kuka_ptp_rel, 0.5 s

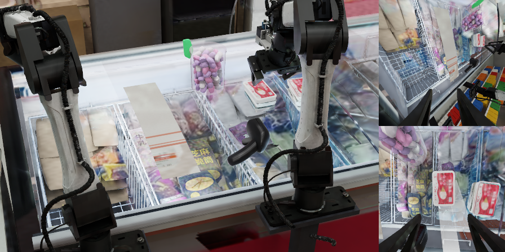R joints -14 101 72 -38 -7 -15, 403 -310 515, 40 2 -91, 4 -100 -1, 85. L joints 11 114 100 -74 41 21, 402 195 582, 15 -64 -76, -24 -76 60, 44. Camera -874 312 1351, 78 -25 -58, -30 -95 0

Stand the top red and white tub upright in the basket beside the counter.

R: PTP_REL {A1 0.01, A2 -0.06, A3 -0.17, A4 0.20, A5 0.03, A6 0.00}
R: GRIP(86.1)
L: PTP_REL {A1 -0.02, A2 0.39, A3 0.38, A4 -0.53, A5 0.11, A6 0.13}
